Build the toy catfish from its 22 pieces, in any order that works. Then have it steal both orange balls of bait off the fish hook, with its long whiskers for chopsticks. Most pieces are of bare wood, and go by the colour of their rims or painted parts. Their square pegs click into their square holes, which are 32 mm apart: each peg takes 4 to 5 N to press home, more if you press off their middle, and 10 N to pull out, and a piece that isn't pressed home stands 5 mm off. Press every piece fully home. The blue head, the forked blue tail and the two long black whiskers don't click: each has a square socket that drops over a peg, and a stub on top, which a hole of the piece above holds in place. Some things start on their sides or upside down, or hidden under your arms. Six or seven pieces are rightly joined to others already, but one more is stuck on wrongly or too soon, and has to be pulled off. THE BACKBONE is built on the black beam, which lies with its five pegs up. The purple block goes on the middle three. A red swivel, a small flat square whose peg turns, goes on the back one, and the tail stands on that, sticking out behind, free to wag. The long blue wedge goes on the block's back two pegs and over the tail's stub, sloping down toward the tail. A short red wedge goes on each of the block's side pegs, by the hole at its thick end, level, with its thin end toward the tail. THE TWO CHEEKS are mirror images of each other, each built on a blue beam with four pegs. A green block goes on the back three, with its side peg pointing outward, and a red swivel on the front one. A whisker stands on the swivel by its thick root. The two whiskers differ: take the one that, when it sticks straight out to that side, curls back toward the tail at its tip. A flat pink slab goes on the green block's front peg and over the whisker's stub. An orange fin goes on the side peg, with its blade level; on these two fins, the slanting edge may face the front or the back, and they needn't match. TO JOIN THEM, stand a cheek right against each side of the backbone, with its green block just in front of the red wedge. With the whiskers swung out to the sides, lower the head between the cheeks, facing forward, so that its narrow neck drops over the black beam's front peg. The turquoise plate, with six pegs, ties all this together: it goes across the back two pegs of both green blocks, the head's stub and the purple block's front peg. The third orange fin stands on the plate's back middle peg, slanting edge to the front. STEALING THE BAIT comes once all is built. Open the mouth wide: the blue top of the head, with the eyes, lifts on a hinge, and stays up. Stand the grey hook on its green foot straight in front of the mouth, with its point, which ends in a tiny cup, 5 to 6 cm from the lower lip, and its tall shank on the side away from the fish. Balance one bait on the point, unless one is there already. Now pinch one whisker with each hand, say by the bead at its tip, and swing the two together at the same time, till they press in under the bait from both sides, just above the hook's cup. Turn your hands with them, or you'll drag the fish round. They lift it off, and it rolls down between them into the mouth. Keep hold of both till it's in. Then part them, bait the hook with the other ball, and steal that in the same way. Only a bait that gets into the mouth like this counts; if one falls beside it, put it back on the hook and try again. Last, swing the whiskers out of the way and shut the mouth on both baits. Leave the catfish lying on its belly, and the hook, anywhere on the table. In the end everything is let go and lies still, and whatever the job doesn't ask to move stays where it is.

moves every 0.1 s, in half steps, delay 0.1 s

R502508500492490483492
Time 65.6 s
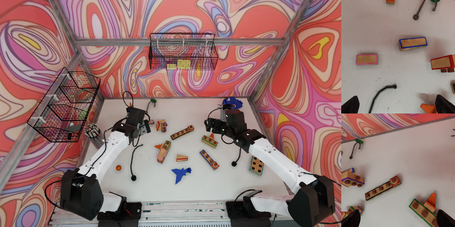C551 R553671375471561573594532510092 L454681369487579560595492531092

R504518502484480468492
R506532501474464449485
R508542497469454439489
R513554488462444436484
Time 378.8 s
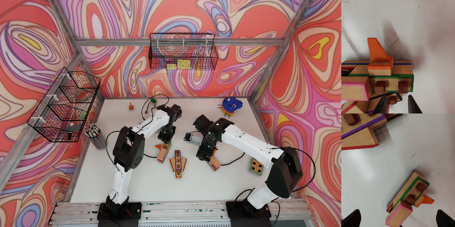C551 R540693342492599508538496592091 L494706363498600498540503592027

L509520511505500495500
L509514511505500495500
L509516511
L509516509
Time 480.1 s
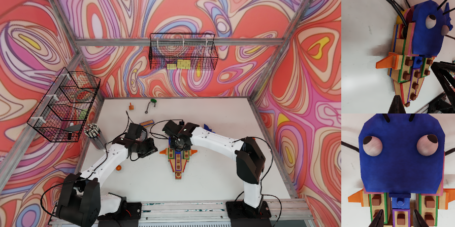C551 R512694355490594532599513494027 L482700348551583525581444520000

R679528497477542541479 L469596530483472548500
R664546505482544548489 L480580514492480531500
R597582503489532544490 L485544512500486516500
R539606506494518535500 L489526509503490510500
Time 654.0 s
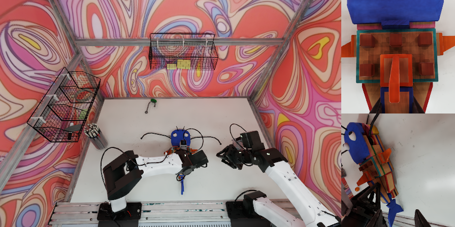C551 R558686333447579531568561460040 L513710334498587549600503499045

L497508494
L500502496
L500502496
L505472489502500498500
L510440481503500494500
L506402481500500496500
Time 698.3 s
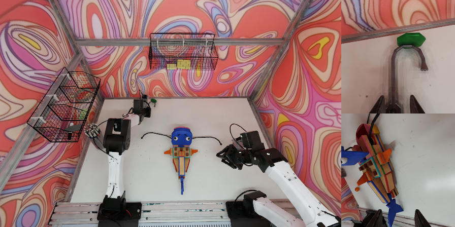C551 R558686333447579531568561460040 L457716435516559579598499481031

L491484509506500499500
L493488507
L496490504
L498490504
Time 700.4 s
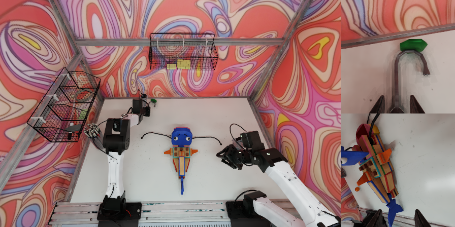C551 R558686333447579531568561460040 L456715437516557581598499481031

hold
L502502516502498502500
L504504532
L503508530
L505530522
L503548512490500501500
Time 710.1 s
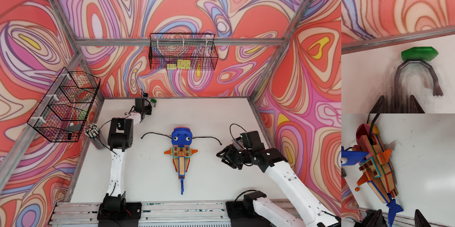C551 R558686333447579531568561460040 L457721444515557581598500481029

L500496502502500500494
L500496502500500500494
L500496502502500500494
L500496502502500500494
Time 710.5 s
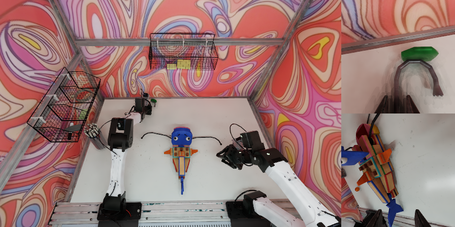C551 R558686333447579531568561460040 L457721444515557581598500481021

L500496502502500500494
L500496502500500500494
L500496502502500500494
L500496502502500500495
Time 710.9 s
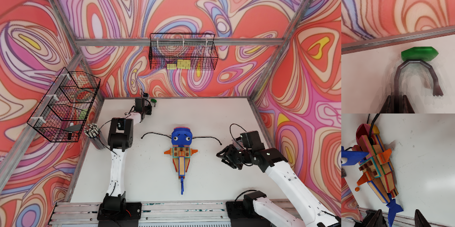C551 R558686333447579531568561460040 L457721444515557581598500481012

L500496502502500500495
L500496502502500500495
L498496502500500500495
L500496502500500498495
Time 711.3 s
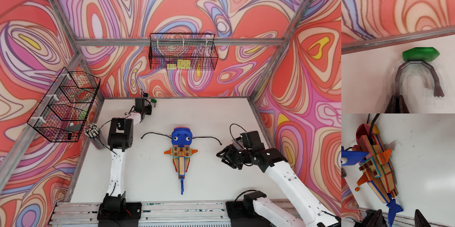C551 R558686333447579531568561460040 L457721444515557581598500482005

L500496502500500498495
L500496502500500498495
L501452506504500500507
L501406512510500499500
L496372498503502512500
L490340485499504526500
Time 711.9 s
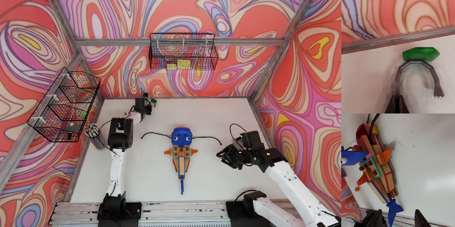C551 R558686333447579531568561460040 L457719443514561578598501482005

L484334470493510545500
L479342462493514557500
L476376452487518564500
L471420443478520569500
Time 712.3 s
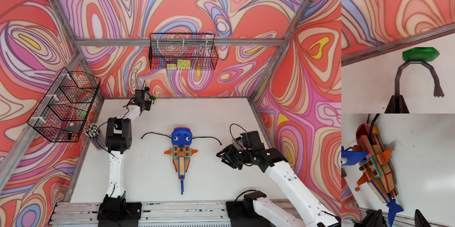C551 R558686333447579531568561460040 L455703439503568573594524474005

L469448439470524570500
L467452437468526570500
L465456440468528568500
L467468441465530566500
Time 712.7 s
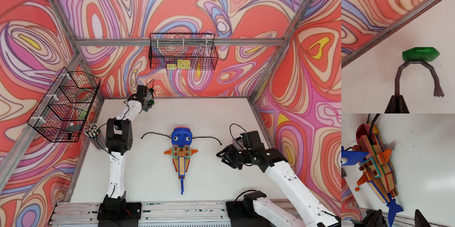C551 R558686333447579531568561460040 L452703431490578561580543458005

L467472439464532567500
L467474441461534565500
L467480441459536563500
L465486442455536562500
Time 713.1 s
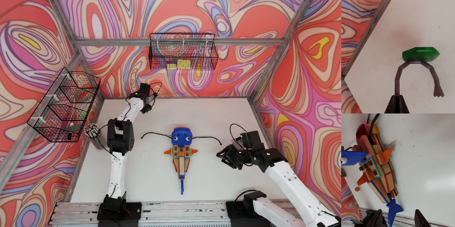C551 R558686333447579531568561460040 L449699424476583550556554438006

L465492440453536562500
L465494438451536562500
L464492436449538560500
L465486438448538558500
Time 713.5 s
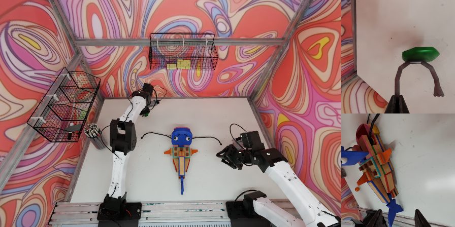C551 R558686333447579531568561460040 L445700416459584537525549416006

L465484440448540556500
L463484438446540557500
L462490434442540557500
L462498432440540557500
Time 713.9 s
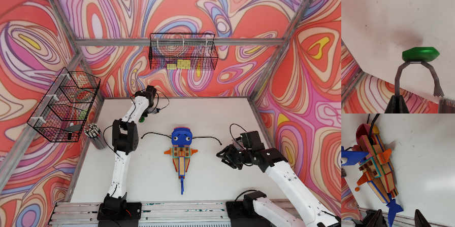C551 R558686333447579531568561460040 L443698410448580529501535406006

L462504434440540555500
L462510434440538553500
L468520449454528540500
L476530467471518528500
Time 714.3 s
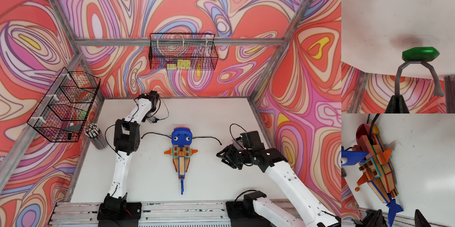C551 R558686333447579531568561460040 L440702404436575520479509403006

L482520480482510518500
L484504488489506513500
L487490491493504511500
L486490487493502511500
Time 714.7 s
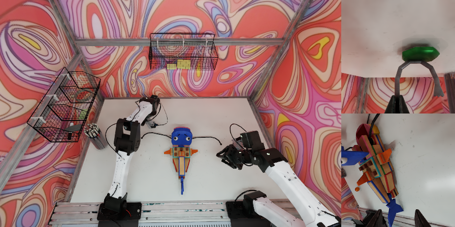C551 R558686333447579531568561460040 L439706403435573519476504403006

L486490486491502511500
L486492484491502511500
L486492484491502511500
L488492483491502511500
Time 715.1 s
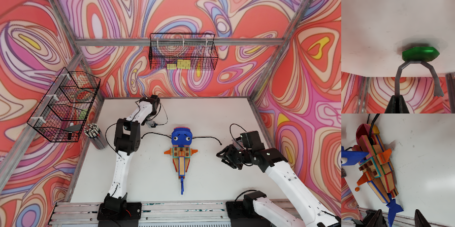C551 R558686333447579531568561460040 L439706403435573520476505403006

L488492481489502511500
L488492481489502511500
L486492482489502509500
L486492482489502509500
L486492482489502509500
L486492482489500509500
L486492482489500509500
L486492482491500509500
L488492483491500509500
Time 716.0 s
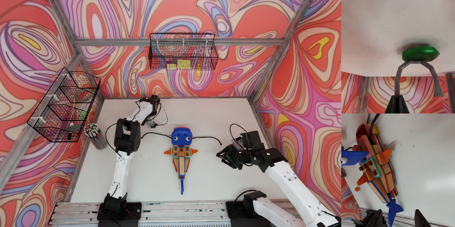C551 R558686333447579531568561460040 L439706403434573520475504403006

L488492485493500509500
L488492485493500509500
L488494485491500507500
L490494485493500507500
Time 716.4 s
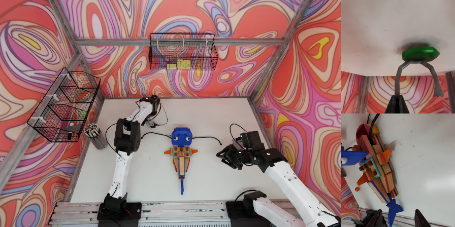C551 R558686333447579531568561460040 L439706403434572520475504403006

L493498489493500507500
L495504491493500507500
L497506494493500507500
L500508496493500507500
L502504500495500507500
L502504500495500505500
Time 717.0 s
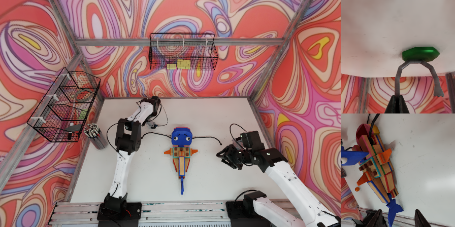C551 R558686333447579531568561460040 L439708403432571519475502403006

L502504498
L499504494
L499504492
L499504492
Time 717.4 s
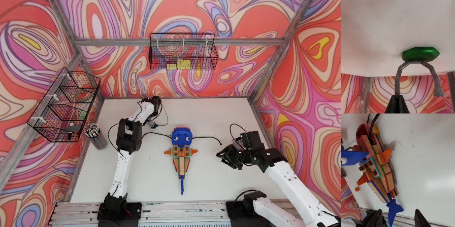C551 R558686333447579531568561460040 L439708404432570519474501403006

L499504492
L499504492
L499504492
L499504492
L499504492
L499504492
L499504492
L499504492
L499504492
L499504492496498500530
L499504492496498500530
L499502492496498500518
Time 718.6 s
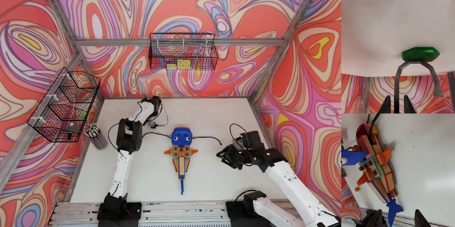C551 R558686333447579531568561460040 L439708404431570519475501403034

L499500492
L499498494
L499498492
L509474491
L517450490498500500500
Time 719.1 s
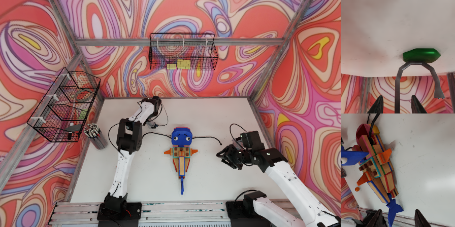C551 R558686333447579531568561460040 L439708404431570519475501403034

L530420484
L537404474
L542392445497498494500
L543394416499496488500
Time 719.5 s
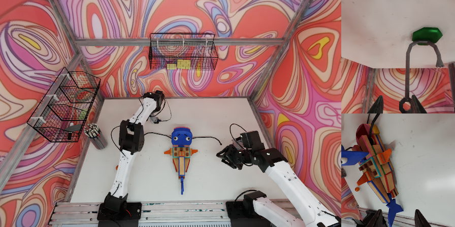C551 R558686333447579531568561460040 L447693406433570525474509404034

L536412397508486469500
L535406399528474448500
L521418421542460433500
L516438450551450424500
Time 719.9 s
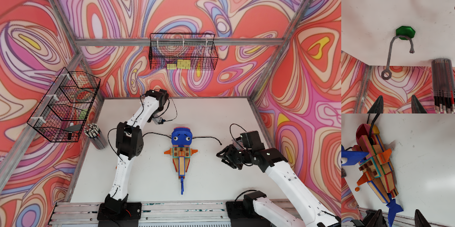C551 R558686333447579531568561460040 L452682391443579525483518403034

L509468473549444418500
L504486483545442416500
L503486492544442414496
L507478495546442414500
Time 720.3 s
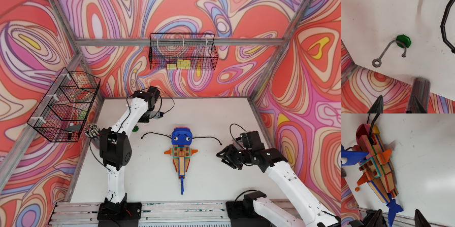C551 R558686333447579531568561460040 L451681385465589529519537409034

L508470499548444412500
L508466503548444412500
L507466509548446410500
L506464513548446410500
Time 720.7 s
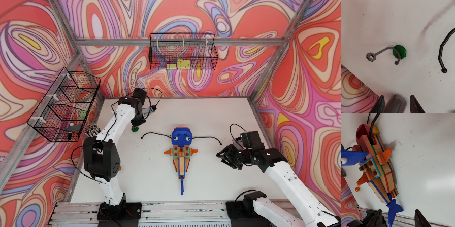C551 R558686333447579531568561460040 L449681382488591540559539429031

L501464522548448408500
L495460529548450408500
L474474555544452412495
L455488580541454419495
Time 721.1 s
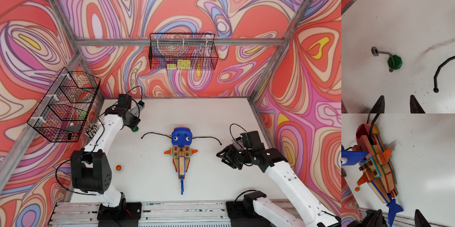C551 R558686333447579531568561460040 L445683383507584554588520457029

L464512587535468440500
L483536582527480459500
L509544563519494474500
L516536550518500482500
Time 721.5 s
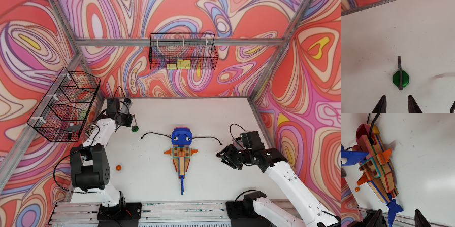C551 R558686333447579531568561460040 L438692393514576563597503475027

L514508535517502488500
L511490523517504492500
L510480517513504494500
L509482511511504495500
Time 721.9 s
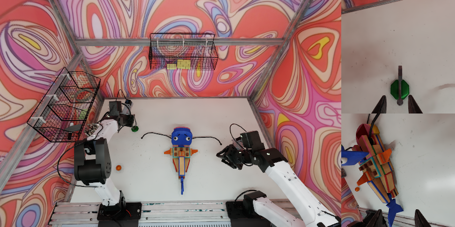C551 R558686333447579531568561460040 L439694397516573566597501476027

L509486507507504495500
L509488505507504495500
L509488505507504495500
L509488505507504495500
L508488503507504495500
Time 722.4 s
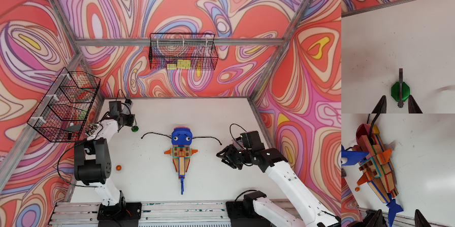C551 R558686333447579531568561460040 L439694397515573567597502476027

L508490503505504495500
L508490503505504495500
L508490503505504495500
L508490503505504493500
L508490503505504493500
L508490503505504495500
L508490503505502495500
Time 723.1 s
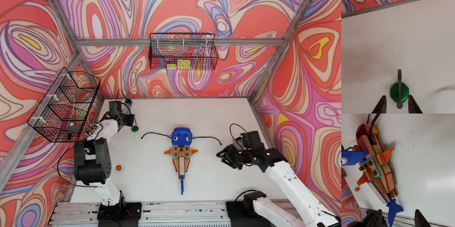C551 R558686333447579531568561460040 L439694397517572567597501475027

L506492501506502497500
L504492502506502497500
L504492502506502497500
L504490502506502497500
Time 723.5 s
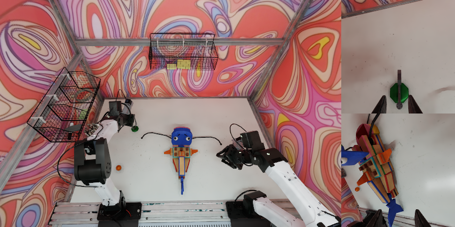C551 R558686333447579531568561460040 L439694397517572567597501475027

L504490502506502497500
L504492502
L504492500
L504490502
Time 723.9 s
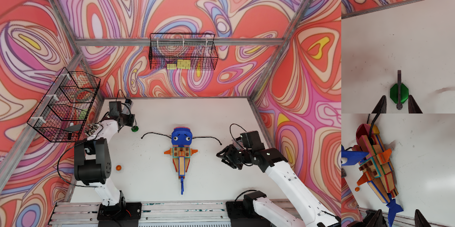C551 R558686333447579531568561460040 L439694397517572568597501475027

L504488502
L504488502
L504488502
L508492517506504497500
L510494533508506497500
L510494533508504497500
L512496537508504499500
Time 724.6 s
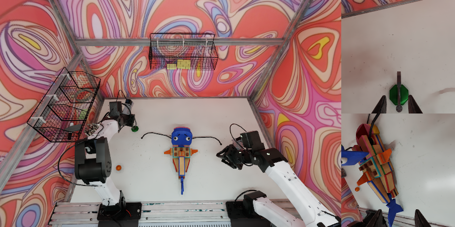C551 R558686333447579531568561460040 L440696399518572567597500475027

L512492537510504499500
L513490539510504499500
L508492535510502499500
L508492531510502499500
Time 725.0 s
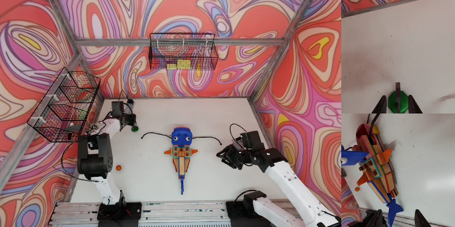C551 R558686333447579531568561460040 L441699402519572567596500473027

L507488529510502499500
L507488521508502499500
L506490515506500499500
L505490509504500500500
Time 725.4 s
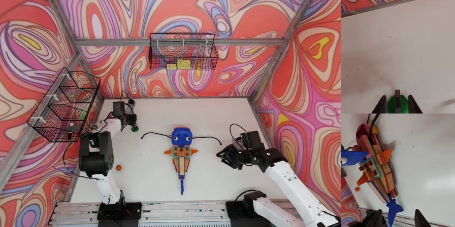C551 R558686333447579531568561460040 L441700403519571568596500473027

L505490509
L503490510
L501490510
L501492508
L501490510
L501492508
L501490510
L501492508
L501492508
L501490510
L501492508
L501492508
L501492508
L501492508
L501492508
L501492508
L501494508
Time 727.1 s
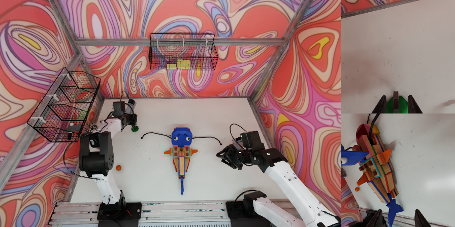C551 R558686333447579531568561460040 L442700404519571568596500473027

L501494506
L499494506
L498494504
L498494504
L498494504
L498494504
L498494504
L498494504
L498496504
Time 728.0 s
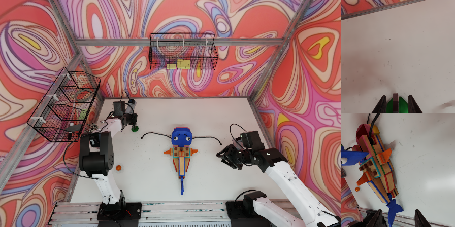C551 R558686333447579531568561460040 L442700404519570568596500473027

hold
hold
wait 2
L500500500500500500495
L500500500500500500495
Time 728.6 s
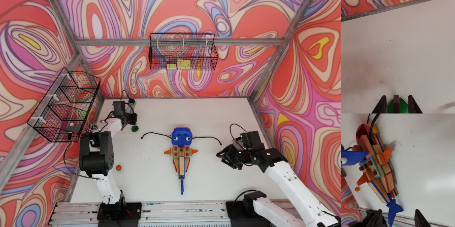C551 R558686333447579531568561460040 L442700405519570569596500473024

L500500500500500500494
L500500500500500500494
L500500500500500500494
L500500500500500500494
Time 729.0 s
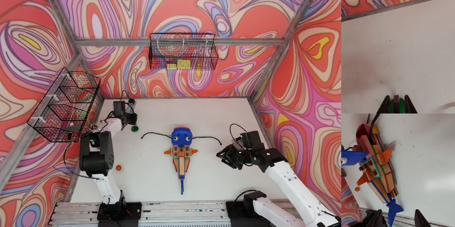C551 R558686333447579531568561460040 L442700405519570569596500473017

L500500500500500500494
L500500500500500500494
L500500500500500500495
L500500500500500500495
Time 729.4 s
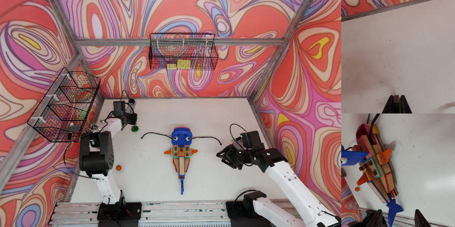C551 R558686333447579531568561460040 L442700405519570569596500473007

L500500500500500500495
L500500500500500500495
L500500500500500500495
L500500500500500500495
R484492532501502506500 L498460502504500500507
R467486564504504514500 L498422504508500499500
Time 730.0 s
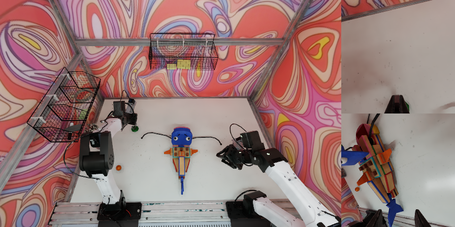C551 R558686333447579531568561460040 L442699404519570568596500473005

R445482611503508524495 L533408506506498499500
R428478643506510534495 L567406506502498498500
R414476661505512542494 L619438502496494498500
R407468668507510545500 L649470501490490497500
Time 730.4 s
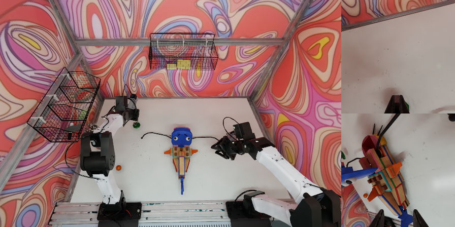C551 R551688351442576530560564452034 L451690408519570569596500472006

R406464662507508545500 L659492500488482499500
R409464654507506543500 L652506504488476499500
R432486605506504534500 L640510506490470501500
R451508564503502526500 L632502509496466500500
